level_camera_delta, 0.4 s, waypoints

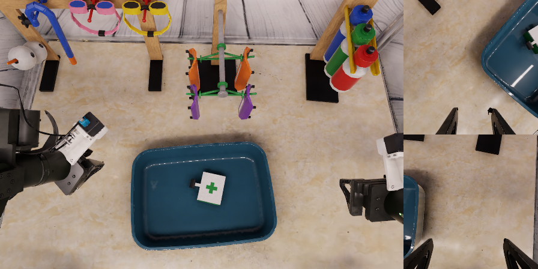R 327 536 90, -5 85 52, 100 1 7, 87. L -235 565 145, 33 88 34, 72 0 -69, 42. Camera 754, 0 94 34, 100 0 0

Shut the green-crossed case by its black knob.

R500500500500500500501 L449479483503458498501
